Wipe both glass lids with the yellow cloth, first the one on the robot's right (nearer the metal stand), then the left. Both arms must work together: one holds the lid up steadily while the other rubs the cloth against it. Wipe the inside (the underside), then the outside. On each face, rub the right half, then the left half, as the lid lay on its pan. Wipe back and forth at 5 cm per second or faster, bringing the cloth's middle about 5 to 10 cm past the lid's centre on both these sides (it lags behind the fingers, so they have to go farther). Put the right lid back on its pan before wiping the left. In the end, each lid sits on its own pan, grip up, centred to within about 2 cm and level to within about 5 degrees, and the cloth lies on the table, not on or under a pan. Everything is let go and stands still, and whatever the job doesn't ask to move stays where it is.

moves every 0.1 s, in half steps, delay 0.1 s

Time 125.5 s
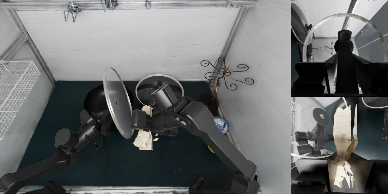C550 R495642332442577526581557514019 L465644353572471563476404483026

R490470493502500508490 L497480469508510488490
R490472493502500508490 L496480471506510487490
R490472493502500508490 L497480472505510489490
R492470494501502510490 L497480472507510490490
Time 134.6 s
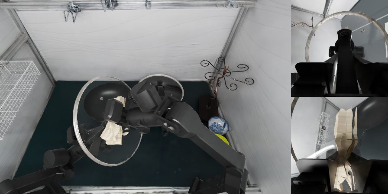C550 R470623329421554529559578517018 L465633327577443531445418484026

R516538508498502492490
R516538508498502492490
R516536506498502492490
R516536508498502492490
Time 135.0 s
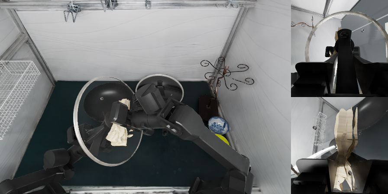C550 R474628330422555530561577516018 L465633327577444531446418484026

R514532507498502492490
R516532506498502492490
R517532507498502492490
R519534508498502492490
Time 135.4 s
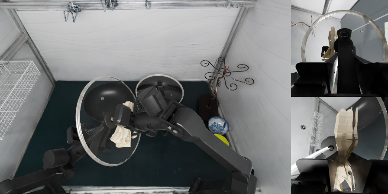C550 R477633331425559530565575515018 L465633327576443530445418484025

R519532508497502493490
R520530506497500493490
R520528506499500494490 L501504503
R520528506500502493490
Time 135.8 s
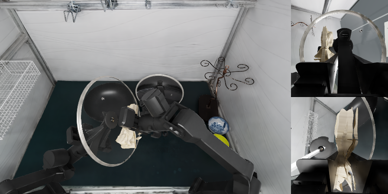C550 R481638332428562530568572513018 L465633326576443530445418484025

R517524504
R502504501500500500490
R488490497
R480480494501498503490
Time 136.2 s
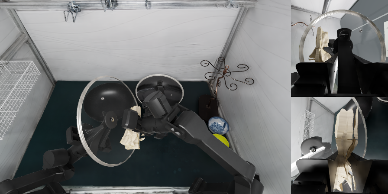C550 R483641333429564531570571513018 L465632326576442530445419483025

R479478496501498503490
R479476496499498504490
R477478494499498504490 L502504501
R476478496501498506490
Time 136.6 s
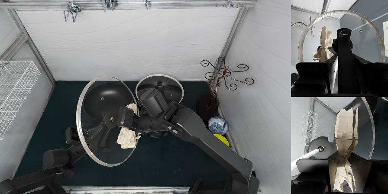C550 R480637332428562531568572514017 L465632326576442530444419483025

R477476494
R482482495
R496500499
R511518502
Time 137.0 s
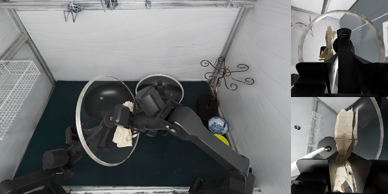C550 R476633331427561531567573514017 L465632327575442530444419483025

R517524504498500496490
R518526505
R519526503499500494490
R521526504499500494490
